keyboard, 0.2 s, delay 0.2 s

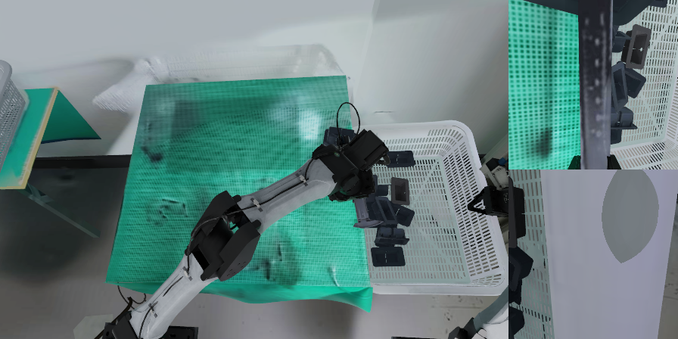R 508 954 343, -41 90 17, 91 42 -2, 17. L 177 824 351, 34 92 19, 94 -35 2, 18. Camera 850, -8 89 45, 100 9 0

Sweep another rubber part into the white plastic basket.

R> a1 w1 x17 L> a4 r10 s2 x18
